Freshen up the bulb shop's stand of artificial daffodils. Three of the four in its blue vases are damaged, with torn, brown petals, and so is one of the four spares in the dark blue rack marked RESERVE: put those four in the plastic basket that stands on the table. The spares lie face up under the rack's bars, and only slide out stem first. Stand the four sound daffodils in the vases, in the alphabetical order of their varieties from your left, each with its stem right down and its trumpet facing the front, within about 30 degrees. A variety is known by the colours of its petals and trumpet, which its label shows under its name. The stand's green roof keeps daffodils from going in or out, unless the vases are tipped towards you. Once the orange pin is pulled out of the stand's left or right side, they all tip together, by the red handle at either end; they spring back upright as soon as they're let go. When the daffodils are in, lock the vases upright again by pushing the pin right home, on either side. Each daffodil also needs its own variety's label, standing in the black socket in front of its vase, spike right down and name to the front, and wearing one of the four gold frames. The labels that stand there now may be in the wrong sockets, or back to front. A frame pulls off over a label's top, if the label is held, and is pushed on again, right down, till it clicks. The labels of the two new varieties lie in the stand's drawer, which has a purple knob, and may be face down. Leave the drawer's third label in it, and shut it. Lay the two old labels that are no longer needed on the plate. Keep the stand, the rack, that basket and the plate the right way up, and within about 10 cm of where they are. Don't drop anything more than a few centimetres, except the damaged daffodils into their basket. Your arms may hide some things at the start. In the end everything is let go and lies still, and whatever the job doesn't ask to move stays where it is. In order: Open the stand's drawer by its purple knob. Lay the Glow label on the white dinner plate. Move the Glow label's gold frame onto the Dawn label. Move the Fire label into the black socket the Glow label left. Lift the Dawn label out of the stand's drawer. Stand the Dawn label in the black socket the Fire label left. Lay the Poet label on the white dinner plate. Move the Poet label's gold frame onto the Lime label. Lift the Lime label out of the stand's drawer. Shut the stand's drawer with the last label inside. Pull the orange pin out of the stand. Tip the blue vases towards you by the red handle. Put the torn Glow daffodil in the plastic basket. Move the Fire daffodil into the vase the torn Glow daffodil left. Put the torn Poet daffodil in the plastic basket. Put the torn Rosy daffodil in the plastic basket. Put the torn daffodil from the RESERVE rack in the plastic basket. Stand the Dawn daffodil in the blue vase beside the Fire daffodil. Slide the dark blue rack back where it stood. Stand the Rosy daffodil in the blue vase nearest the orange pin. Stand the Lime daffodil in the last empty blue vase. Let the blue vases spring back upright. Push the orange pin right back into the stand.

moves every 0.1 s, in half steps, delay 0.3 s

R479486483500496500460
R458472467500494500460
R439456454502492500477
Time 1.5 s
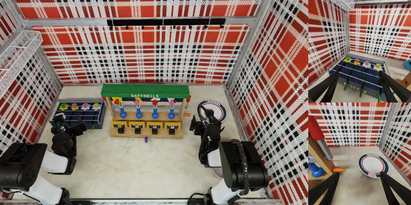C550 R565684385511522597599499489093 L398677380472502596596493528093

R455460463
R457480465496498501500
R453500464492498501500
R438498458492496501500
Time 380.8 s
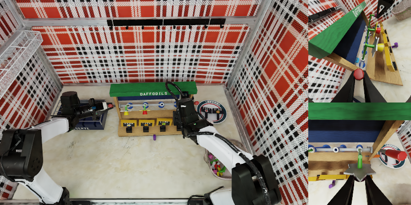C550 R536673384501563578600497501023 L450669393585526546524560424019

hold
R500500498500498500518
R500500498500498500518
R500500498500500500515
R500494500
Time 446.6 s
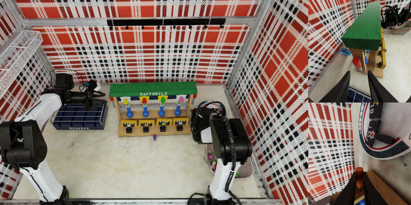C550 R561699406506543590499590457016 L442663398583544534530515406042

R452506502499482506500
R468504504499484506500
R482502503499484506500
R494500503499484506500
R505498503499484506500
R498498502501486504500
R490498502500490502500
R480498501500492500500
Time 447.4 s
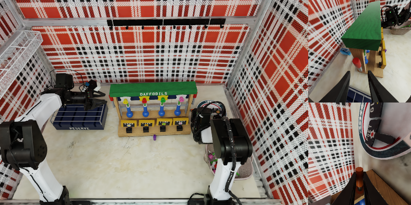C550 R561699406502543590498590457016 L442663398583544534530515406042

R474498502500494500500
R468498502500494500500
R468498502500494500500
R464498502500492502500
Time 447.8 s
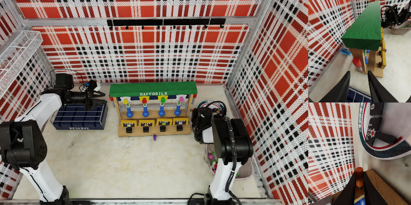C550 R561699406501543590498590457016 L442663398583544534530515406042

R460498501500490502500
R454498502501490504500
R452498502501488504500
R456498502501488504500
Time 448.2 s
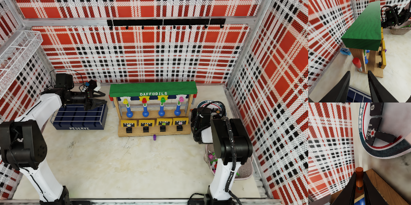C550 R560699406503543590499590457016 L442663398583544534530515406042

R462498503499488504500
R466498502499490504500
R468498502499490504500
R468498502499490504500
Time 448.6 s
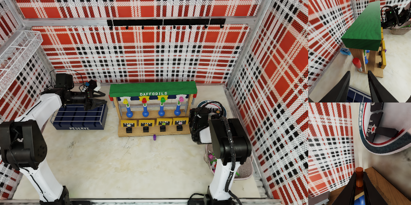C550 R558699406503543590499590457016 L442663398583544534530515406042

R470498503499488504500
R470498503499488504500
R470498501498488502500
R470498503499488504500
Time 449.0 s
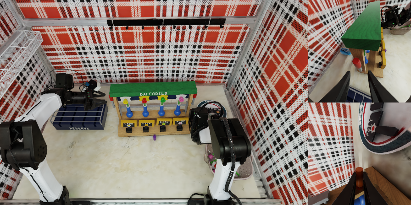C550 R558699406503543590499590457016 L442663398583544534530515406042

R478498502499490504500
R484498503499490504500
R490498504499490504500
R492498503499490504500
R496498503499490504500
R503498504500490502500
R509498503500492502500
R509498503500494502500
R507498503
R509498503
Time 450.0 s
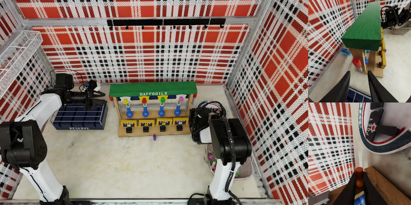C550 R558699406500543590498590457016 L442663398583544534530515406042

R509498503
R509498503
R509498503
R509498503
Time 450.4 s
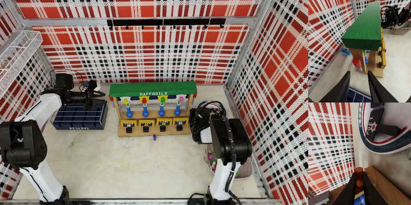C550 R557699406499543590498590457016 L442663398583544534530515406042

R509498503
R509498503500498498521
R509498503500498498521
R514498502499502496512
R521498502501504496500
R519498503501506496500
R517498503501504496500
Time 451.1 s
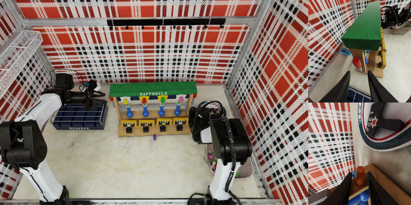C550 R556699406495543590498590457036 L442663398583544534530515406042

R515498504501506496500
R515498504
R512492488
R511488472
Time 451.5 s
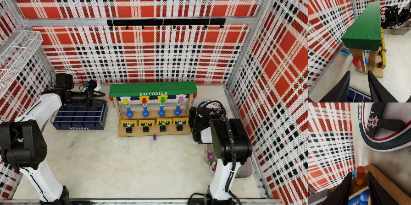C550 R556699406495543590499590457036 L442663398583544534530515406042

R507474458
R502466451496502499500
R502458453494502499500
R502458453490502500500
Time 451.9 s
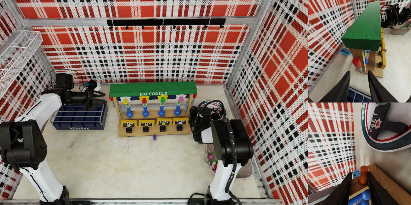C550 R557695405496540591500591460036 L442663398583544534530515406042

R502446455490502500500
R502438455488502500500
R502476465484502499500
R501508480482502499500
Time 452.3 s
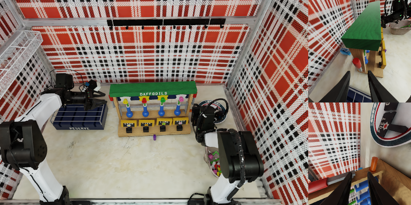C550 R557681400496536593500593464036 L442663398583544534530515406042

R500540488480502499500
R502548487480502499500
R503536491486502500500
R501532494488502500500
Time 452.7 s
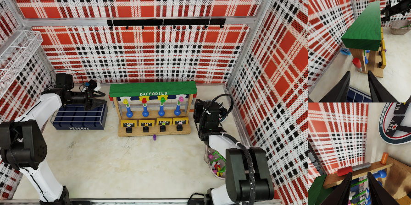C550 R557673397496537593500593463036 L442663398583544534530515406042

R501526496492502499500
R502522498494502499500
R502514498
R500508498
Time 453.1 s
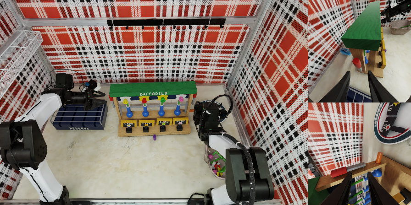C550 R557676396496541591500591459036 L442663398583544534530515406042

hold
hold
hold
hold
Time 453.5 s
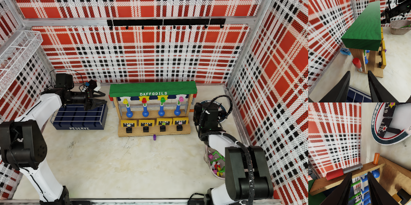C550 R558678396497543590500590457036 L442663398583544534530515406042

hold
hold
hold
hold
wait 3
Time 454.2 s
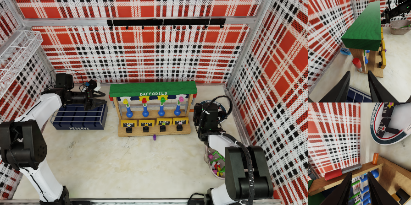C550 R557678395497543590500590457036 L442663398583544534530515406042

hold
hold
hold
hold
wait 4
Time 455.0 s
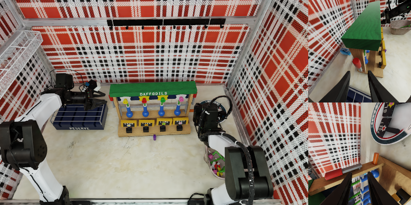C550 R557678396497543590500590457036 L442663398583544534530515406042

hold
hold
hold
hold
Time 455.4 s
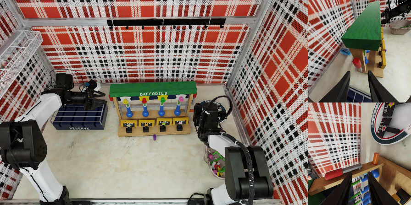C550 R557678396497543590500590457036 L442663398583544534530515406042

done
